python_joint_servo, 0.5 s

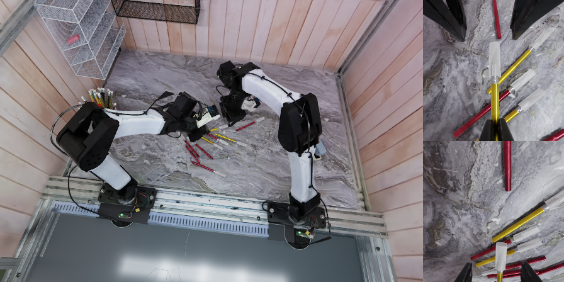R joints 38 122 106 -72 -8 100, 318 -30 89, -7 13 -99, -88 -47 0, 40. L joints -36 88 42 -6 18 20, 270 49 68, 31 -59 -75, -88 -47 1, 7. Camera -192 -1 850, 47 3 -88, 11 -99 2
right.servo_j([0.665, 2.137, 1.846, -1.251, -0.146, 1.746])
right.gripper.move(0.040)
left.servo_j([-0.626, 1.531, 0.739, -0.112, 0.311, 0.355])
left.gripper.move(0.007)

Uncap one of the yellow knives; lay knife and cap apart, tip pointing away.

right.servo_j([0.685, 2.142, 1.826, -1.234, -0.139, 1.762])
left.servo_j([-0.617, 1.536, 0.743, -0.082, 0.335, 0.358])
left.gripper.move(0.000)
